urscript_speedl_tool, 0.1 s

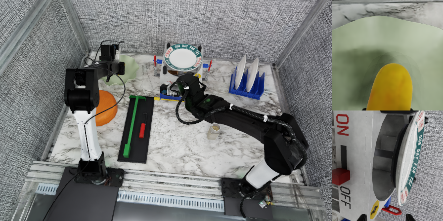R 99 646 540, -1 40 92, -4 -92 40, 37. L -249 810 758, 7 74 67, 100 -1 -10, 35. Camera 871, 1 86 51, 100 -1 0

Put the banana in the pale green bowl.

speedl(in_tool([-0.001, -0.004, 0.078, 0.02, 0.00, -0.02]), a=5) # right
rq_move(155) # right
speedl(in_tool([-0.033, 0.002, 0.029, 0.00, 0.00, 0.00]), a=5) # left
rq_move(255) # left
